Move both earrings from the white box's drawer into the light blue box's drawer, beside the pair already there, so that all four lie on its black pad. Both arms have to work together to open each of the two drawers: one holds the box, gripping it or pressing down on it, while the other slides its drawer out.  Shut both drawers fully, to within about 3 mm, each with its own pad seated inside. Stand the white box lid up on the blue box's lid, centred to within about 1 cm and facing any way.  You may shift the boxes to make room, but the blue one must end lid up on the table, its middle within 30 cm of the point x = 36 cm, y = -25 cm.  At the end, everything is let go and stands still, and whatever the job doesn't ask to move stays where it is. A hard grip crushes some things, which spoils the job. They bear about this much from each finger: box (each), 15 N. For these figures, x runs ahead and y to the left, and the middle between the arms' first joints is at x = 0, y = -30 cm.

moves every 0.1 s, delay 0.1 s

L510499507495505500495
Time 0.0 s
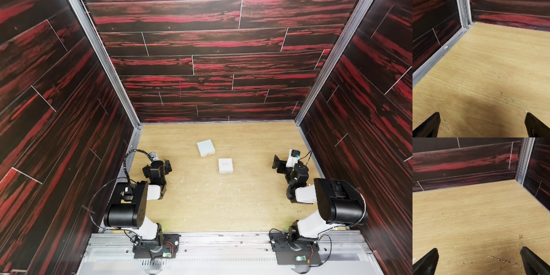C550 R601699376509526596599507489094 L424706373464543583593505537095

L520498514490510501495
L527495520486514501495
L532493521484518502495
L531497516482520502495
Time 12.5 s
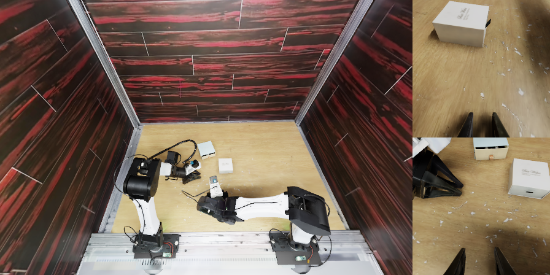C550 R501706330482565574597501523034 L486720358584554511516495401023

R494503499501503497500 L507478493505503496500
R495505501502503497500 L507478493505503496500
R491506501502503497500 L506478492505503496500
R493506500502502498500 L506478493505503496500
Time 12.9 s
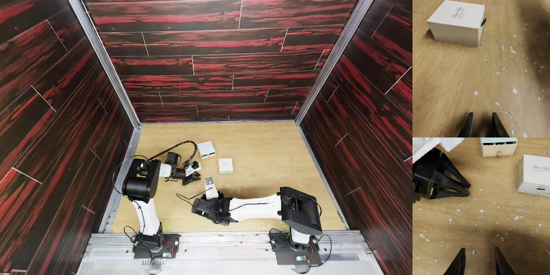C550 R498708330483566573597500522034 L486720357583554511516495401023

R494504501503502498500 L506478493505503496500
R495502501503502498500 L507477494505503496500
R493502502503502499500 L507478493505503495500
R493501502503502499500 L507477494505503495500
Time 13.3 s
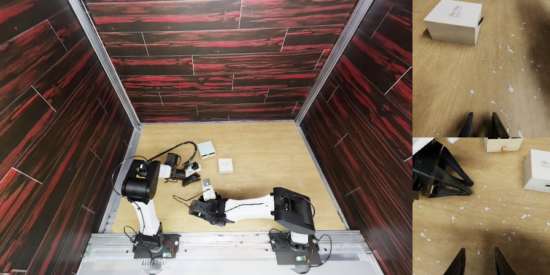C550 R496710329483566573597500522034 L486720356583555511516495401023

R495501502503502499500 L507478494505503495500
R496499502503502499500 L507478495505503495500
R498498502503502499500 L507477496505503495500
R499497502503502499500 L507477497505503495500
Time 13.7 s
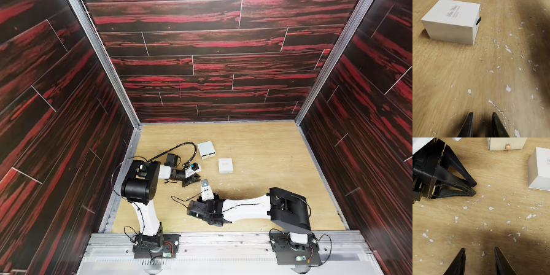C550 R494711329484567573597500522034 L486720355583554511516495401023

R500497502503502499500 L507478497505503495500
R501498502503502499500 L507477497505503495500
R502498501503502499500 L507478499505503495500
R503499501502502499500 L505480502505502495500
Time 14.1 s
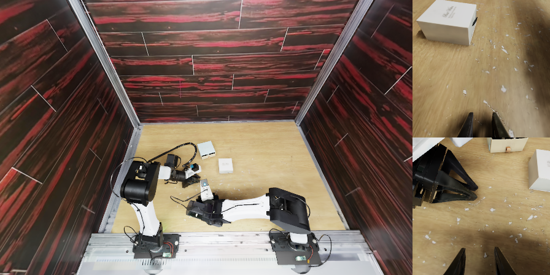C550 R494710329484565574598500522034 L487719354584554510515496401023

R502499501 L504486502504501496500
L503492502502501497500
L502496501
L501498502
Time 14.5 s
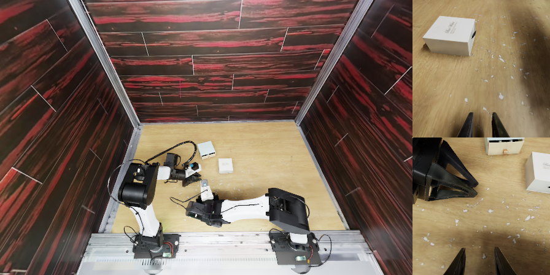C550 R494710330485564575598499520034 L488715354585551510513498401023

L500499502
L500499502
L500500502
hold
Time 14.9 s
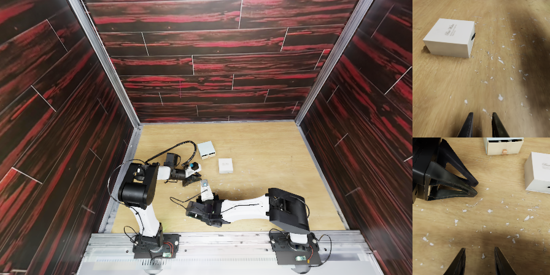C550 R494710330485564575598499520034 L488715354586550510513498401023

hold
hold
hold
L505500513500501506500
L510500525500503511500
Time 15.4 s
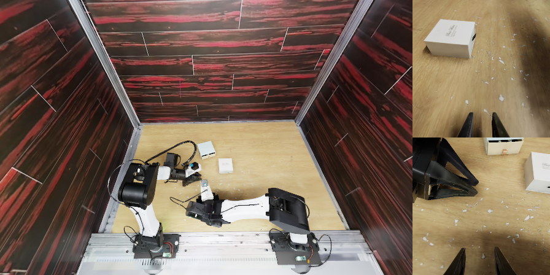C550 R494710330485564575598499520034 L488714354586550510513499401023

L518503535499505518500
L520513534496506524500
L510522515493503521500
L510527508491503522500
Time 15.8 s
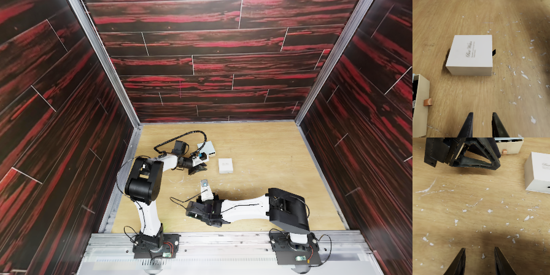C550 R494710330485564575598499520034 L498710368579560508505507400023

L512530507490503523500
L510525511493502520500
L514523506495501514500
L513523500494499510500
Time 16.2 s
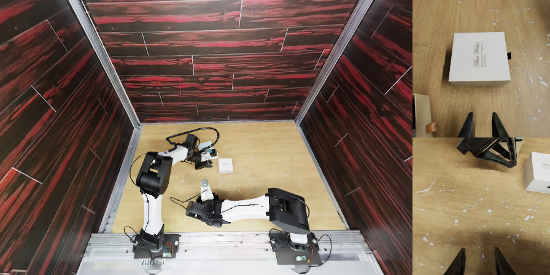C550 R494710330485564575598499520034 L505713372570571502499504400023

L515523502495498508500
L516521504495497507500
L516517502496497506500
L515513503497497505500
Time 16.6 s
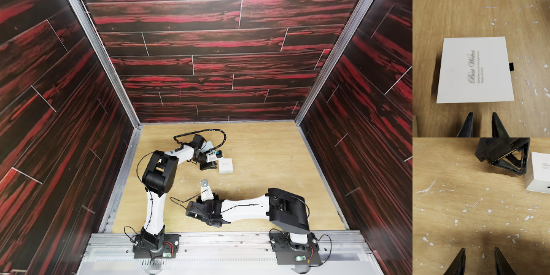C550 R494710330485564575598499520034 L511716371568574499498500400023

L512512504498497504500
L510512505499497504500
L509513505499497504500
L506512505499497504500
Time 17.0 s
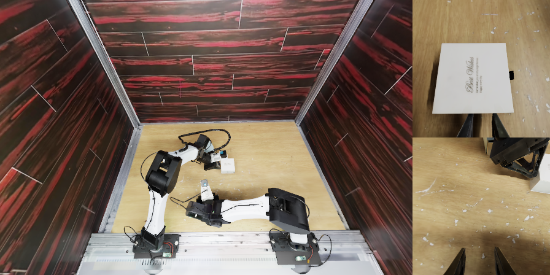C550 R494710330485564575598499520034 L515716371567574499499500400023

L505512506499497503500
L505512506499497503500
L506512506499497503500
L508512505499498503500
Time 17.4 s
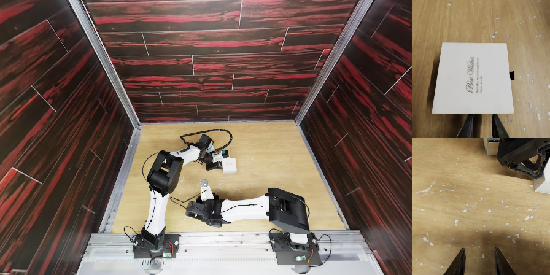C550 R494710330485564575598499520034 L518716371567574499500499400023

L506512505500498503500
L503512505500498503500
L500512505500498504500
L498512506499498504500
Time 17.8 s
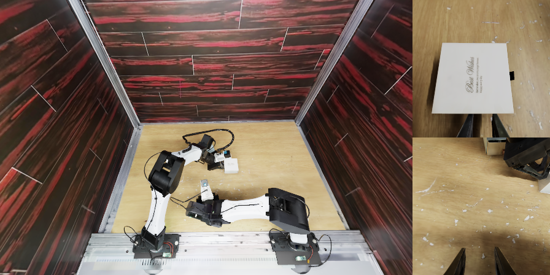C550 R494710330485564575598499520034 L520716371567574499499499400023

L498512505499498504500
L498512505499498504500
L497512502499498503500
L498508501499499502500
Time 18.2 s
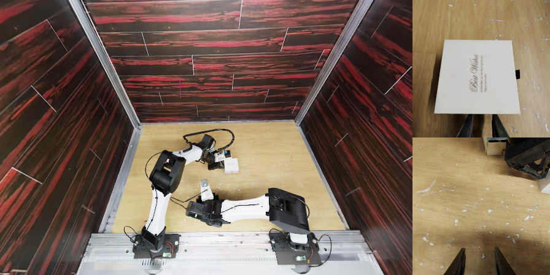C550 R494710330485564575598499520034 L519718372566575500501499400023

L499503500
hold
hold
hold
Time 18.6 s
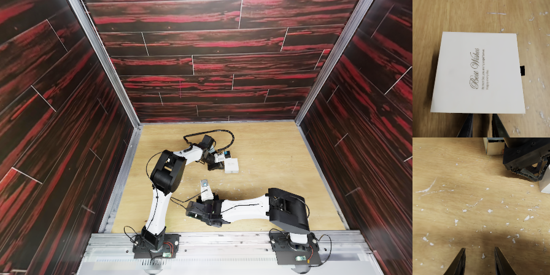C550 R494710330485565575598499520034 L519719372565576500501499400023

R501499509 L498500500
R503498517500499500500 L495500500
R504496527 L489490501
R506494535500498499500 L484481501
R507493539500496499500 L476472508497496498500
R505491539501494500500 L470461517496492495500
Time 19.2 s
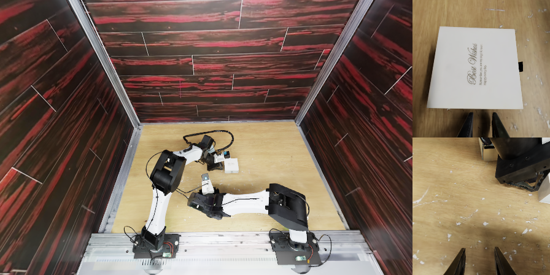C550 R496710340487565574598498519034 L516720372563577498502496400023

R502491529501494500500 L475460517497493494500
R501489530501494501500 L476458518495491491500
R500487533501493502500 L478461518493489490500
R499487527501494502500 L483467512493491490500
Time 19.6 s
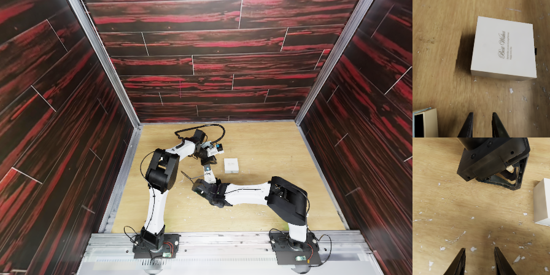C550 R499710350485567573597497523034 L508713380566575502513491401023

R500486533502494503500 L481469517491490490500
R497485536502494503500 L480471518489489489500
R494485530502494503500 L485475515491491490500
R495485535502495503500 L481485516488490490500
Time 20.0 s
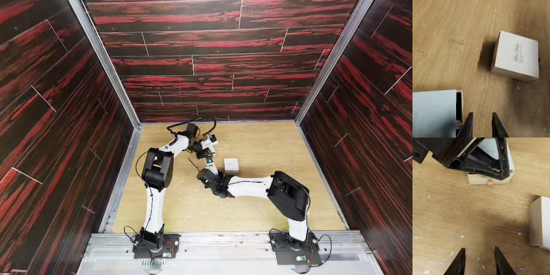C550 R501708361483567573597497525034 L501704388572569507524486404023

R496490538502494502500 L479493516485489490500
R495495530502494501500 L484495513486491491500
R497497530502495501500 L482493515487491491500
R495497526502495502500 L483491515488493491500
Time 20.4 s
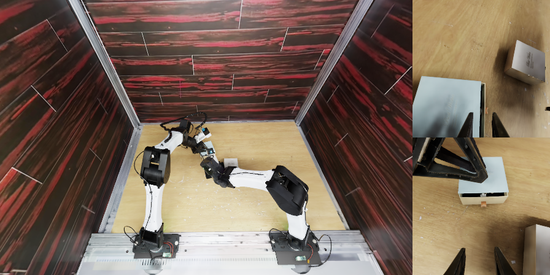C550 R503708371482567572596497526034 L495703395575566508533474409023

R493495526502495503500 L484491517489494491500
R493494524502496503500 L484494514490494491500
R494493518502497502500 L489497504491496493500
R493496514502497502500 L494500501493498494500
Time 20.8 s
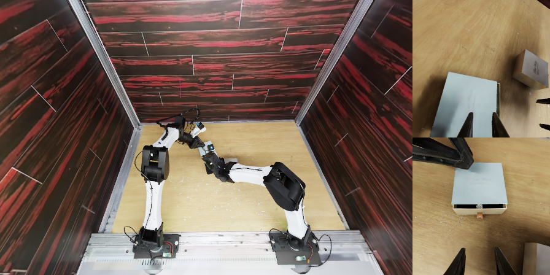C550 R503709377480567572596498529034 L491702401577563510538466414023

R493499512502497502500 L498501502495499495500
R494501512502498502500 L498502505496500495500
R495500513502499502500 L496502505497500496500
R495498513503499503500 L495502505497499496500
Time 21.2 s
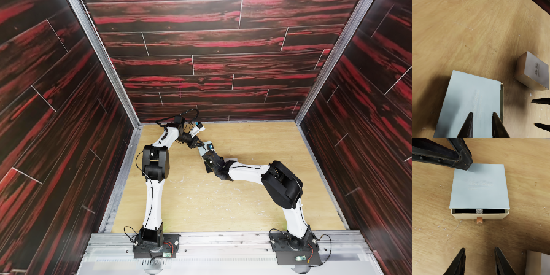C550 R502711379480568571595497530034 L491704403578562509538464415023

R494496513503499503500 L494502504497499496500
R494496513503499503500 L494502505497499496500
R494496512503499503500 L495501504497500496500
R495495509503498503500 L496499501497500496500
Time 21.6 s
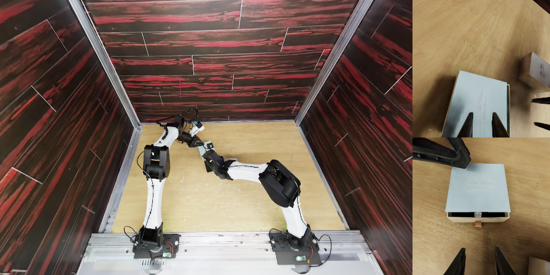C550 R502712381480568571595497530034 L490705405579561509538463415023

R495493508503498503500 L496498499498500497500
R495493507503499503500 L497497498498500497500
R496493506502499502500 L497496498498500497500
R496494506502499502500 L497497498498500497500
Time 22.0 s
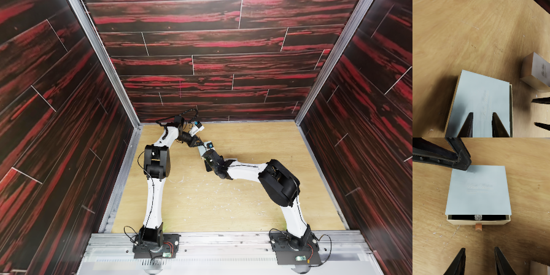C550 R501712381479567571595498530034 L490705405579561508538462416023

R497494505 L497497499499500497500
R497496504 L498498499
R498498502
hold
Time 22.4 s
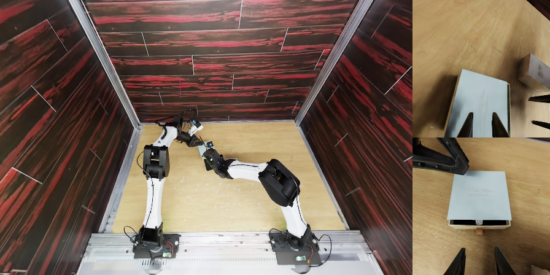C550 R501711383477565572595499531034 L489704405580559508538460417023

hold
hold
hold
hold
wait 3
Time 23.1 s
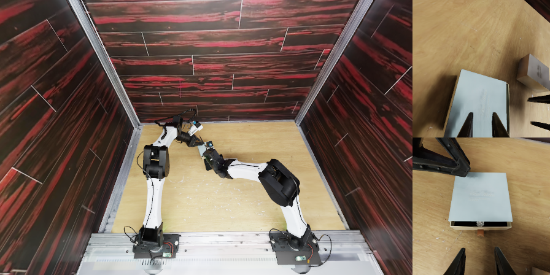C550 R501711383477565572595499531034 L489705405580559508538459417023

hold
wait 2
R500509500 L501499501501500500495
R500518500 L501499501501500500495
R499524504 L506507502501500500495
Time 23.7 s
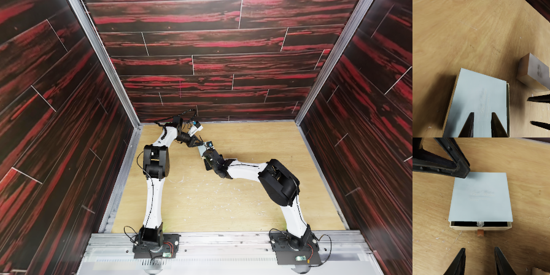C550 R500712383477565572595499531034 L489705405580559507538459417019

R499525507 L510513503500501500495
R499520507 L511515503500500500495
R498510511501501501500 L510518503499500500495
R496499513 L509519502499500500495
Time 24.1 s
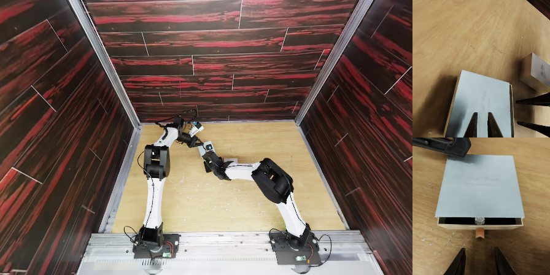C550 R501721384479567571595498531034 L491707406581558508536461415012

R494494514502501502500 L506520502498500501495
R496495511 L504519501498499501495
R498500508 L503518501498499501495
R501504505 L502517501
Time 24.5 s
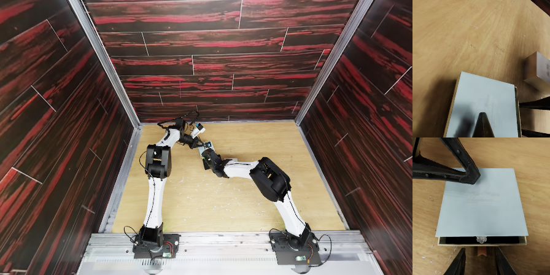C550 R498718389477564573595500530034 L492711406581558507536461415000

R501505505 L502517502
R501504505 L502518501
R501503503 L501516500497499501508
R502504500 L501515499496499501500
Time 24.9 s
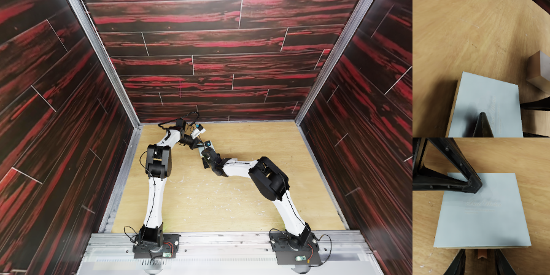C550 R497719391477564573595500530034 L493711406581558508535463414000

R503504499 L501515498496499501500
R503504499 L501515498496499502500
R503504499 L500515498496499502500
R503504499 L500515498496499502500
R503504499 L501515498496499502500
R502503499 L500515498496499502500
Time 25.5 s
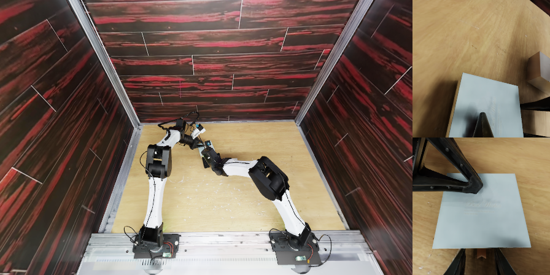C550 R498719391478565573595499530034 L493711407582557508535462414000

R501502499 L499515498496499503500
L498514498497499504500
L498513497497499504500
L498513497497499504500
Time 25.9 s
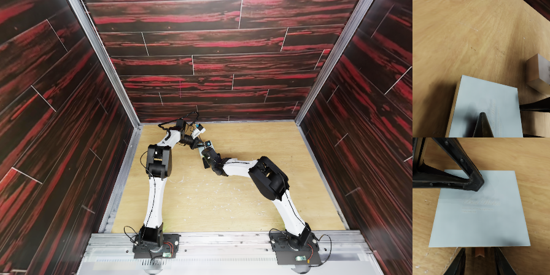C550 R498720390478566572595499530034 L493711407583555508534460415000

L498513497497499504500
L498513497497499504500
L498513497497499504500
L498513497498499504500
L498513497498499504500
L498513497498499504500
L497513497498500504500
L498513497498500504500
R500500500500500500495 L498513497498499504500
R500500500500500500495 L498513497498499504500
R500500500500500500495 L497513497498499504500
R500500500500500500495 L497513497498500504500
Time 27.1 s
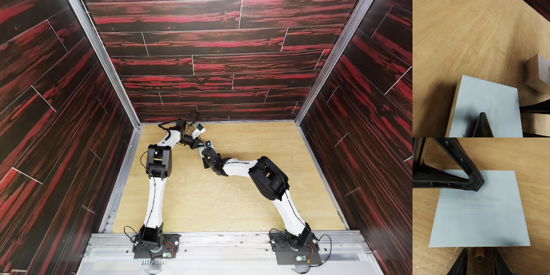C550 R498720390478566572595499530028 L493711407583555508534460415000

R500500500500500500495 L498513497498500504500
R500500500500500500495 L498513497498500504500
R500500500500500500495 L498513497498499504500
R500500500500500500495 L498513497498499504500
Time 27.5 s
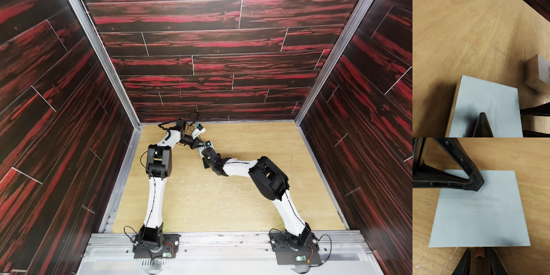C550 R498720390478566572595499530021 L493711407583555508534460415000

R500500500500500500495 L497513497498499504500
R500500500500500500495 L497513497498500504500
R500500500500500500495 L498513497498500504500
R500500500500500500495 L498513497498499504500
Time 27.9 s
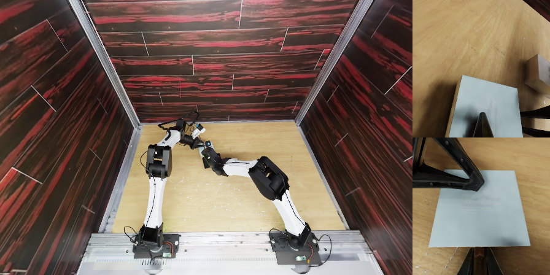C550 R498720390478566572595499530014 L493711407583555508534460415000

R500500500500500501495 L497513497498499504500
L497513497498499504500
L497513497498500504500
L497513497498500504500
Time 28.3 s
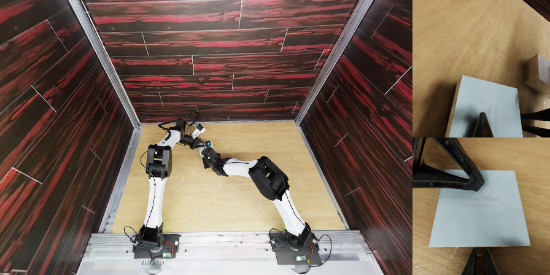C550 R498720390478566572595499530009 L494711407583555508534460415000

L497513497498499504500
L497513497498499504500
L497513497498499504500
L498513497498500504500
L497513497498500504500
L497513497498499504500
L497513497498499504500
L497513497498499504500
L497513497498500504500
L497513497498500504500
L497513497498499504500
L497513497498499504500
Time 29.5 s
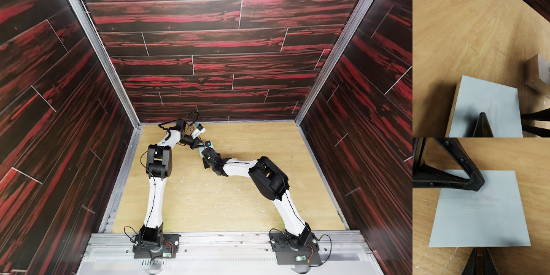C550 R498720391478565572595499530009 L494711407583555508534460415000

L497513497498499504500
L497513497498499504500
R501500498 L497513497498500504500
R501500496 L497513497498500504500
R502500492 L497513497498499504500
R503500489 L497513497497499504500
R504501485 L497513497497499504500
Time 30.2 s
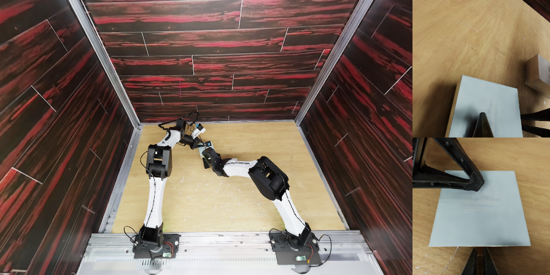C550 R498720391477564574595500530009 L494711407583555508534460415000

R506501481498500498500 L497513497498499504500
R509501477497500497500 L497513497498500505500
R510501474497501496500 L497513497498500505500
R510501472497501496500 L497513497497499505500
